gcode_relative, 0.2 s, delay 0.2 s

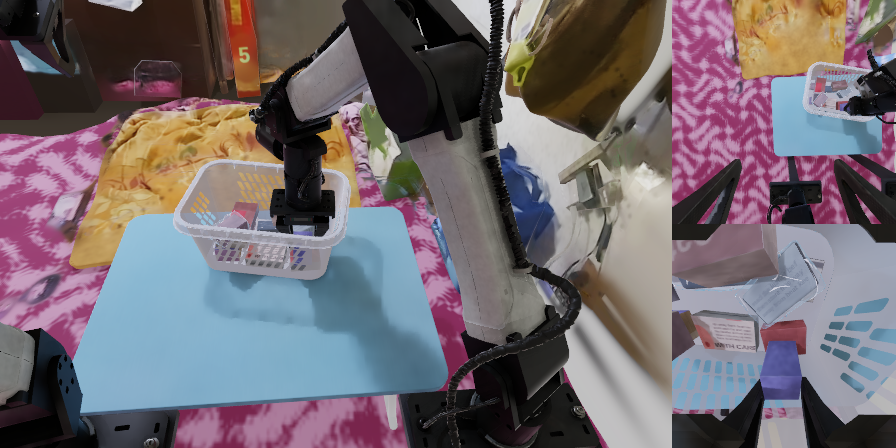R 331 -23 76, -10 1 -99, -7 -100 0, 37. L 273 266 404, 43 -3 -90, -3 -100 1, 93. Camera -166 -11 576, 73 -10 -67, -9 -99 5

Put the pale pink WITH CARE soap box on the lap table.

T1 G91 G1 X2.5 Y1.6 Z20.6 A-0.2 B-0.3 C1.4 S50.6
